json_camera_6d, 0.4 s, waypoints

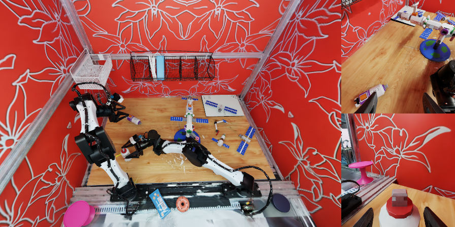R -262 225 803, -86 31 -40, -50 -67 55, 68. L -261 -11 788, 74 -1 67, 50 68 -54, 61. Camera 863, 1 -64 -77
{"right": {"position": [-0.262, 0.225, 0.803], "rotation": [0.090, -0.674, -0.734, -0.497, -0.669, 0.553], "gripper": 0.068}, "left": {"position": [-0.261, -0.011, 0.788], "rotation": [0.449, -0.733, -0.511, 0.498, 0.680, -0.539], "gripper": 0.061}}

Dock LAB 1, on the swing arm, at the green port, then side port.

{"right": {"position": [-0.269, 0.226, 0.800], "rotation": [0.091, -0.666, -0.741, -0.495, -0.675, 0.547], "gripper": 0.068}, "left": {"position": [-0.261, -0.011, 0.788], "rotation": [0.451, -0.732, -0.511, 0.497, 0.682, -0.537], "gripper": 0.062}}
